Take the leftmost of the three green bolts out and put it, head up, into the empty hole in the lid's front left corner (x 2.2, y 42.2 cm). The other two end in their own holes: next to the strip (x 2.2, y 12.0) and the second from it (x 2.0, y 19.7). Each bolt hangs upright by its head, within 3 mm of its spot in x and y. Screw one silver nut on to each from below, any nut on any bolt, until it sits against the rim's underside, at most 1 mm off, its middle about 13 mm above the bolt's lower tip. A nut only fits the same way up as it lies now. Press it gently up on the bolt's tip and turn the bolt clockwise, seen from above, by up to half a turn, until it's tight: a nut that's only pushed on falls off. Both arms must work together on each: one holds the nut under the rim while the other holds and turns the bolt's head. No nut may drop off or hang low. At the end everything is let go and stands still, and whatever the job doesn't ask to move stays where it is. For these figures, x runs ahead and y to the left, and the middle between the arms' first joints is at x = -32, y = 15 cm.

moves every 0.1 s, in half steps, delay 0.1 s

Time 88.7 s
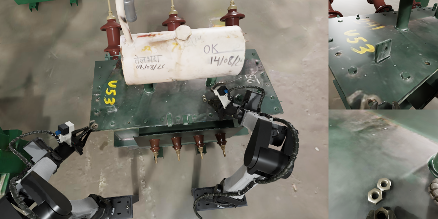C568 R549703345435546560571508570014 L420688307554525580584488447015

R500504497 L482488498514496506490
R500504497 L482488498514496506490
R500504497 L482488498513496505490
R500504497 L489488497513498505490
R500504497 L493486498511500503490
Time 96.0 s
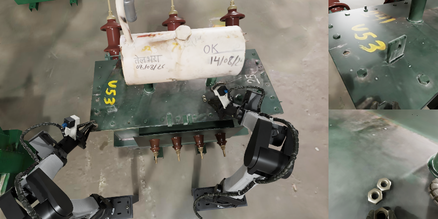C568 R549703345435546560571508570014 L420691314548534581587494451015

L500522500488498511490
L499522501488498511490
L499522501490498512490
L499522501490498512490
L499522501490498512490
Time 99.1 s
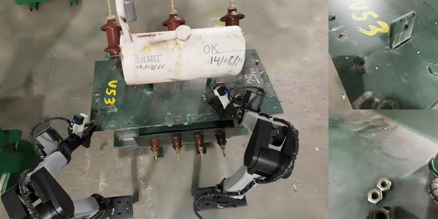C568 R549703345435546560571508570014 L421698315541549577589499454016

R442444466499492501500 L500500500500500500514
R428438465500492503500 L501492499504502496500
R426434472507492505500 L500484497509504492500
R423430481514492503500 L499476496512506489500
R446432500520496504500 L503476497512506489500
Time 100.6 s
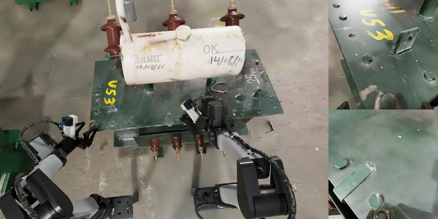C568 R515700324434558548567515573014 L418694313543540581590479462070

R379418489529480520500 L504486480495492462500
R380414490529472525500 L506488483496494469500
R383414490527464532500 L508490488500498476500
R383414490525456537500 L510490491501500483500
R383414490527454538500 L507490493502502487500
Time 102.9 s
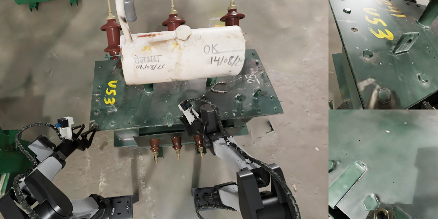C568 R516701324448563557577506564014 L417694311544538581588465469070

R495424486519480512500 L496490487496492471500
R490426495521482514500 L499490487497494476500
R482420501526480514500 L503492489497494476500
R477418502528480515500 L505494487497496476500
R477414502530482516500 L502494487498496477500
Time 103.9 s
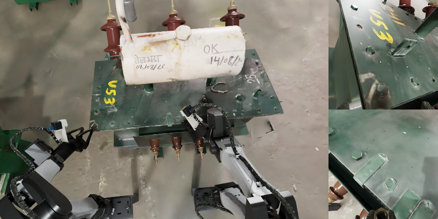C568 R516694316440560553570507571014 L415692309544534583582447478070

R481422509529486514500 L503494492499498487500
R482428513529488514500 L505496493501498489500
R484434515526490514500 L505496493500500492500
R485438516525490512500 L505496493502500493500
R485434519525490512500 L502494496
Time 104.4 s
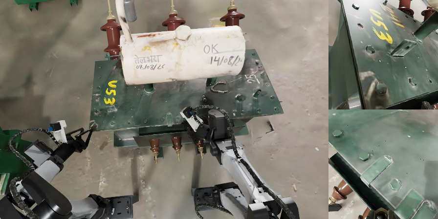C568 R516693314438559552568506573014 L415692309544533584580443480070

R485432522526492511500 L503494497
R485434522526492511500 L503494497
R485432522526492511500 L503494497
R485432522526492511500 L502494496
R485432522526492511500 L502494496
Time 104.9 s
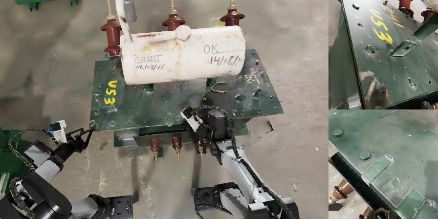C568 R516693314438559552568507573014 L415692309544533584579442481070

R485432522528492513500 L503494497
R485432525528492513500 L503494497
R486436523526492511500 L503494497
R489444524522494510500 L503494497
R489446524522494510500 L503494497
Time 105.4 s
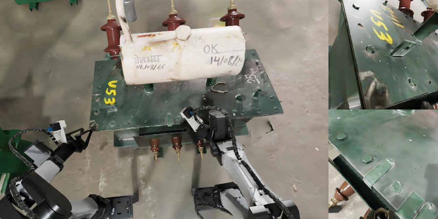C568 R515691314437557552567506574014 L415692309544533584579442481070

R489446524522494510500 L502496496
R489446524522494510500 L502496496
R489446524521494508500
R489446524521496508500
R489448524521496508500
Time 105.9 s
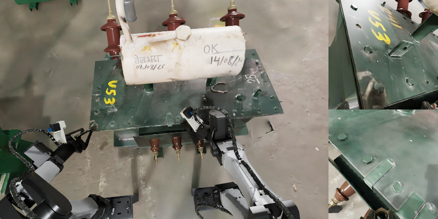C568 R515691314436557552566506575014 L415691308545531584578441480070

R489448524521496508500
R489446524521496508500
R489448524521496508500
R489448524521496508500
R489448524521496508500
R489446524521496508500
R462446515522492510500 L499498496498496491500
R432448505519490509500 L496496493495494483500
R411452497518488511500 L495494488493490474500
R430458504515496511500 L495494491495492477500
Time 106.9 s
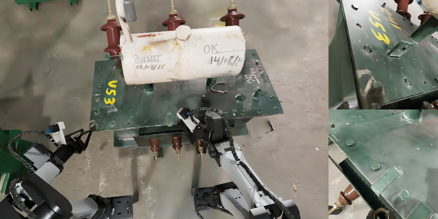C568 R509689312433554550562505578014 L415691307544530585576438482070

R437462508512500510500 L499494490493492474500
R432470505511502509500 L499492490494492473500
R414474497509498510500 L498490489492490470500
R432474505509500510500 L498492491494492476500
R434470511509504510500 L500492492494492476500
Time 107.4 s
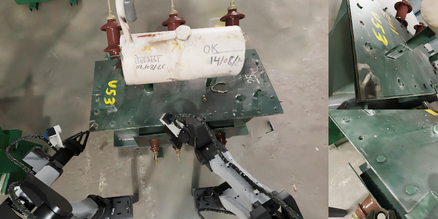C568 R494689307428553545556505583014 L413689305543526586566426489070

R427466512511504512500 L503496492494492473500
R408464506511500515500 L503496489493490469500
R423458513512500516500 L502496493494492476500
R424456518512502516500 L500498497494490476500
R416456514513502518500 L501502501496490474500
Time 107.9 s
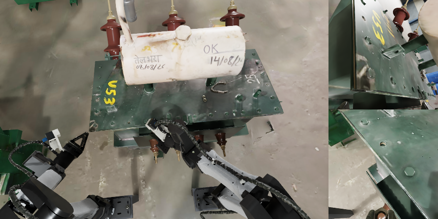C568 R482691303427554542553507584014 L414689303542523588554416496070

R398458507511498517500 L504508502493488471500
R417460510511500517500 L498506504495492477500
R419458515511502517500 L495508510495490477500
R413460511512500519500 L497512511494490473500
R396466505509498519500 L500516508492488470500
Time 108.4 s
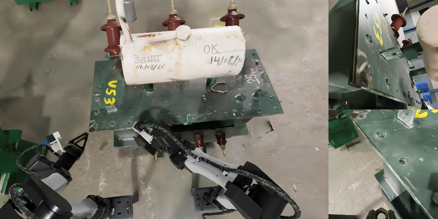C568 R468692301425553540551507586014 L415690302540519590540408502070

R416464506509498519500 L495510510495490477500
R416466509509500519500 L495506513495490480500
R410466509508500520500 L497508514494490478500
R394472502508496520500 L498514513493488474500
R413470503508498520500 L495512513494488478500
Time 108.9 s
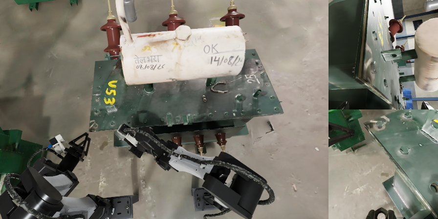C568 R453695298423552536546508588014 L415693302538516591523403507070

R415472505508498520500 L494512514494486478500
R411476506508498520500 L492508515495486480500
R398480504505496520500 L494512517494486478500
R415478502506496519500 L494510514494486481500
R425478504506498519500 L491502514496490490500
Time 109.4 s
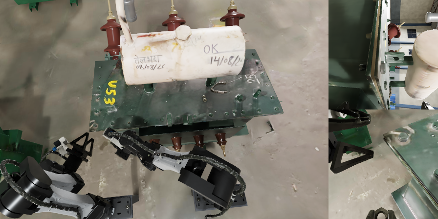C568 R439699296420550532542509590014 L415696303536514592506401513070

R433478507506500519500 L491500511499492496500
R433480507505500517500 L492502510499494499500
R440480506505498517500 L492504510500494500500
R447476507505500517500 L494508508
R453474508505500517500 L495510507
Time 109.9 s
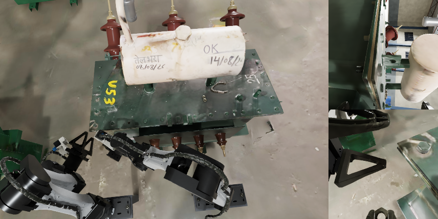C568 R430702295418549530540510591014 L414695304534513593503401513070

R456472505505500517500 L495510507497494500500
R456472505505500517500 L495510507497494500500
R456472505505500514500 L495510507496496498500
R457474506505500514500 L495512507
R463474507505500514500 L495512507
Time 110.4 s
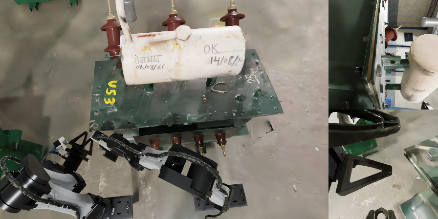C568 R426703294417548529539511592014 L414695304534513593503401512070

R471476507504500513500 L495510507
R476476506504500513500 L495510507
R474472507505500514500 L495510507
R474472507505500514500 L495510507
R474472507505500514500 L495510507
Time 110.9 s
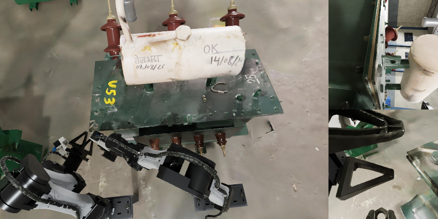C568 R425703294417548529538511592014 L414695304534513593503401513070

R476472506504500513500 L495510507
R476472506504500513500 L495510507
R478472506504500513500 L495508507
R481476503502500511500 L495508507
R483478505504500510500 L495508507
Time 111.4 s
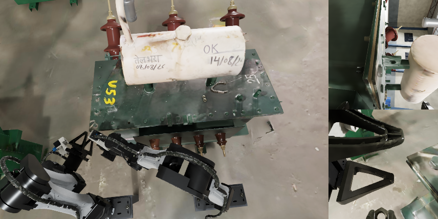C568 R424702295416546529538511592014 L414695304534513593503401513070

R484480504504500510500 L495508507
R484480504504500510500 L495508507
R484480504502500509500 L497508506
R484482504502500509500 L497508506
R486482502502500509500 L497508506
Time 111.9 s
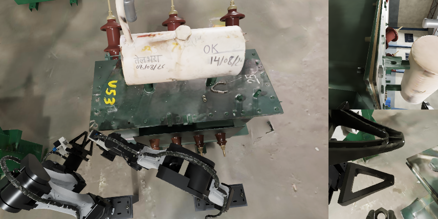C568 R424702295416546529538511592014 L414695304533513593503401513070

R484482504502500509500 L497506506
R484482504502500509500 L497506506
R484482504502500509500 L497506506
R486482502502500509500 L497506506
R484482504502500509500 L497506506
R486484502501500507500 L497506503
R489486502501500507500 L499506501
R490488501503500506500
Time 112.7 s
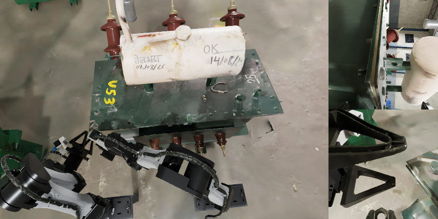C568 R423701295416545530538511592014 L414696304533514593503401514070

R490488501503500506500
R490488501
R490490501
R490490501
R490490501
R490488501
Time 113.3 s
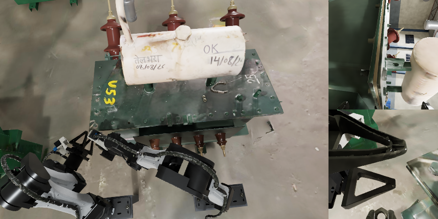C568 R423701295415544530538511592014 L414697304533514593502401514070

R491488502
R491488502
R494490503
R494490503
R494490503
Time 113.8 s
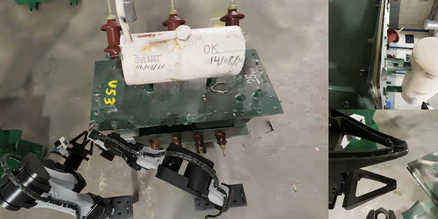C568 R423701295415544530538511592014 L414696304533514593502401514070

R494492503
R494492503
R494492503
R496494501
R496494501
R496494501
R496494501
R496494501
R496496501
R496496501
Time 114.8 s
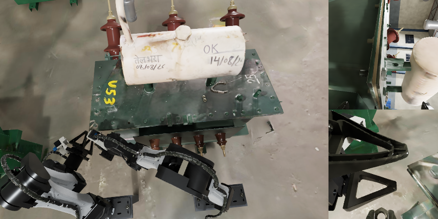C568 R422700295415543530538511592014 L414696305533514593502401514070

R499498501
hold
hold
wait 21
R487506509
R474510516499502499500
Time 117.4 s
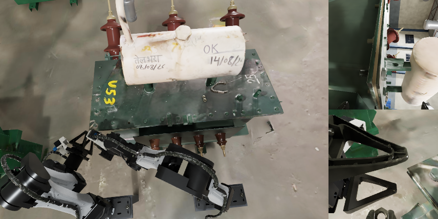C568 R422700295414542530538511592014 L414696305533514593502401514070

R468510521
R474508519
R481508515499502496500
R485512511500502494500
R487514509499502493500
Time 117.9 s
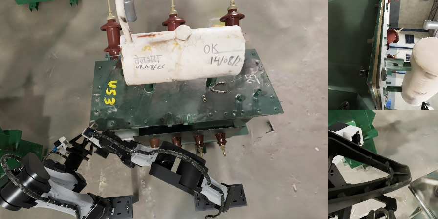C568 R416701298414541531538511592014 L414696305533514593502401514070

R488514508499502493500
R493512504499500493500
R494514503
R496518501
R496516501
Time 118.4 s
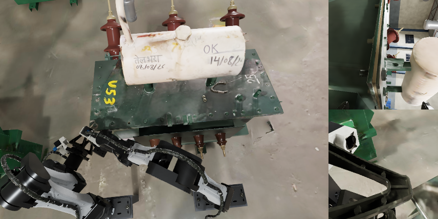C568 R414703299415542531539511591014 L414696305533514593502401514070

R499512501
hold
hold
hold
L500490497504502499500
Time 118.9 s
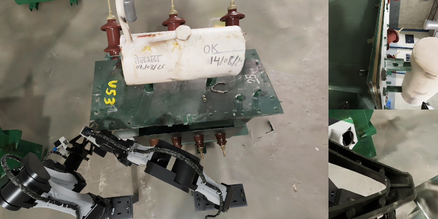C568 R413704300415543531539511591014 L414696305533514593502401514070

L502480493507504496500
L502480493507506496500
L503484494506504497500
L500488494
L499490496
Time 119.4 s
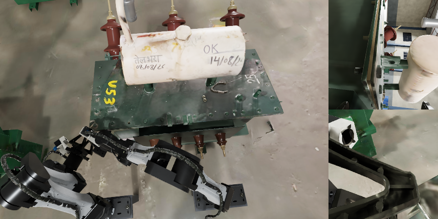C568 R413704300416544531539511591014 L415695304535512593500401513071

L499492496
L499492496
L499492496
L499492496
L499492496
L499492496
L500492497
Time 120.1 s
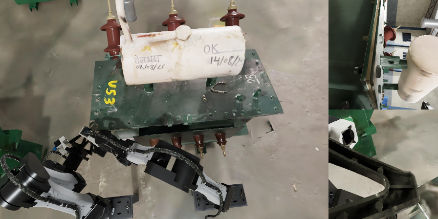C568 R413704299416544531539510592014 L414695304535512593500401513071

L501494499
L501494499
L501494499
L501494499
L501494499
L501494499
L501494499
L501494499
L501494499
L501494499
L501494499
L503494500
L503494500
L503494500
L501498501501500504500
L501504501
L501504501
L501504501
L501504501
L501504501
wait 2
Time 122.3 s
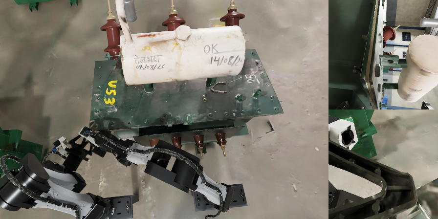C568 R413704299415544531539510592014 L414694304535511593500401512071

hold
hold
hold
hold
hold
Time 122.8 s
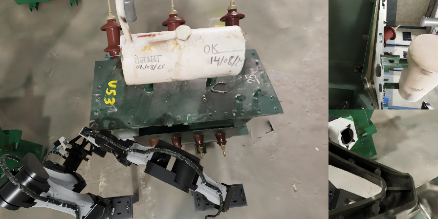C568 R413704299416544531539510592014 L414695304535511593501401512071

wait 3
R500498500500500500514
R500498500500502500514
R500498500501500501509
R499496501
R499496501
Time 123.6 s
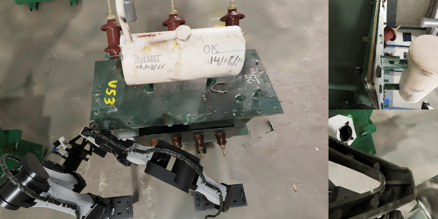C568 R414705299416545531539510592027 L414695304534512593501401512071

R497494500
R496490501501500504500
R493484504501500507500
R497476503504500510500
R501468501505500514500
R526458493505500514500
R547448484505500512500
R553420487502484511506
R544394498501470513506
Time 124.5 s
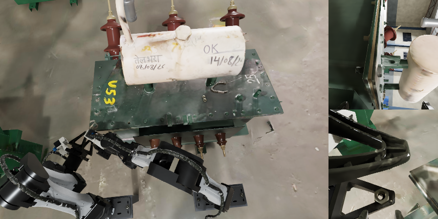C568 R420705297416544531539510592028 L414695304534512593501401512071

R519388509502472517500
R516396526501462518500
R515418532499452514500
R508438520499458511500
R500446533501458516500 L503498506499498501511
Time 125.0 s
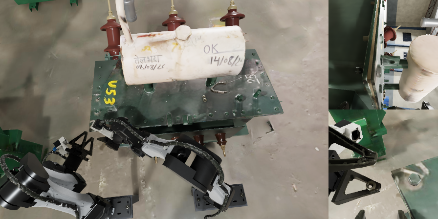C568 R427695304410541517524514596033 L414695304534512593501401512071

R490468525501456513500 L504500510499498501511
R486482523499454511500 L507498510497498503507
R492490515498464507500 L505498509
R493496507498470507500 L504498507499498501511
R486496499498470507500 L505504506496498498511
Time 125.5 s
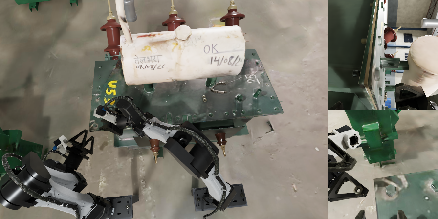C568 R427693313407537500506516598033 L414694305533512594503401512084

R480494502500472508500 L507504505496500498506
R483494502500476508500 L506504503
R491492505500480508500 L506502503
R491490508500482508500 L506502503
R488490508500482508500 L507502505
